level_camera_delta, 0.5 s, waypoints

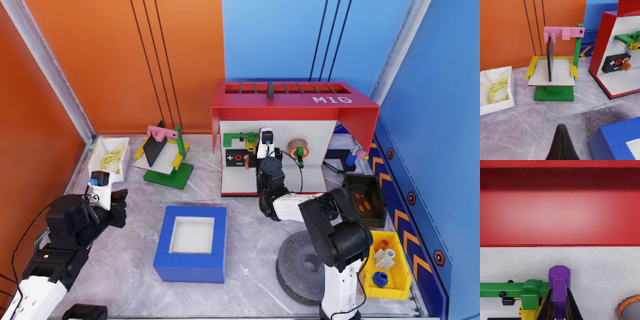R 78 640 636, -1 -9 100, 100 0 1, 12. L -309 634 423, 24 34 91, 97 0 -26, 0. Camera 873, 0 76 65, 100 0 0

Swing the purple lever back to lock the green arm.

R495498499500499496524 L500500500
